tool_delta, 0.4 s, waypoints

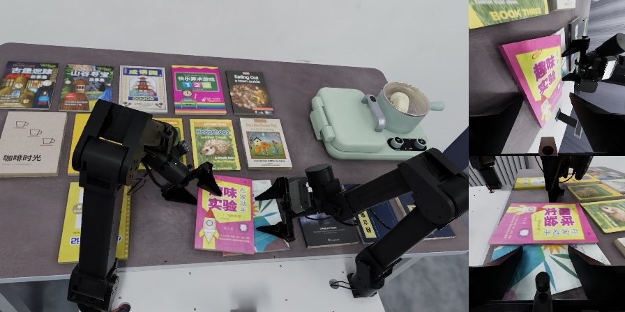R 216 822 487, -85 52 1, 1 0 100, 87. L 71 795 502, 79 57 -23, 55 -82 -15, 87. Camera 839, 14 77 62, 98 -18 0

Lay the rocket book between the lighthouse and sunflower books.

R498501500499498501501 L497523497491499499499
